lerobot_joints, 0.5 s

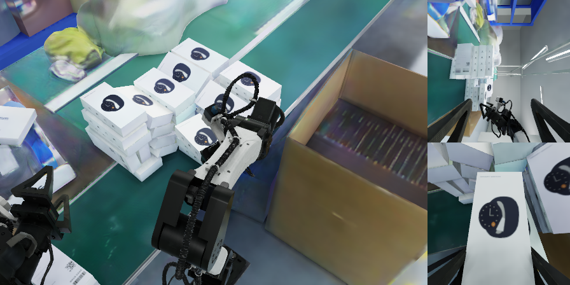R joints -75 73 52 -49 -36 -55, 162 -461 145, 63 -12 -77, -23 -97 -3, 79. L joints -45 87 45 40 13 -90, 303 -127 262, 53 -85 -3, 2 -2 100, 94. Camera -203 -6 912, 40 -48 -78, -77 -63 -1
{"right_j1.pos": -75.4, "right_j2.pos": 72.9, "right_j3.pos": 51.9, "right_j4.pos": -49.1, "right_j5.pos": -35.6, "right_j6.pos": -55.1, "right_grip.pos": 84, "left_j1.pos": -45.2, "left_j2.pos": 86.9, "left_j3.pos": 45.3, "left_j4.pos": 40.2, "left_j5.pos": 12.7, "left_j6.pos": -90.3, "left_grip.pos": 100}

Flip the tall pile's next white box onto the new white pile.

{"right_j1.pos": -78.3, "right_j2.pos": 59.9, "right_j3.pos": 58.6, "right_j4.pos": -67.2, "right_j5.pos": -44.2, "right_j6.pos": -49.5, "right_grip.pos": 73, "left_j1.pos": -45.2, "left_j2.pos": 86.9, "left_j3.pos": 45.3, "left_j4.pos": 40.2, "left_j5.pos": 12.7, "left_j6.pos": -90.3, "left_grip.pos": 100}
